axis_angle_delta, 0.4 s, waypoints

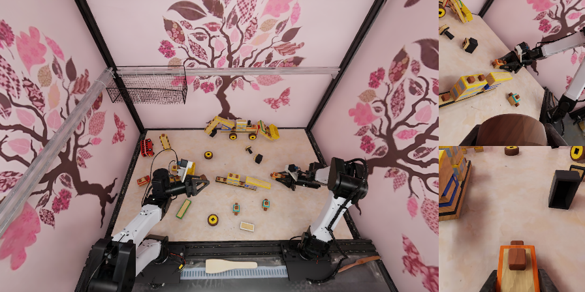R 356 -276 24, 40 85 -34, 91 -42 2, 31. L 245 120 198, 33 -93 -15, -66 -34 67, 51. Camera -123 63 887, 63 -1 -77, -2 -100 0

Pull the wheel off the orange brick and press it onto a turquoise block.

right position: 0.0 0.0 0.0; rotation: 0.42 0.85 -0.33 0.4; gripper: 6.0
left position: 0.0 0.0 0.0; rotation: -0.15 0.98 0.12 0.1; gripper: 3.7
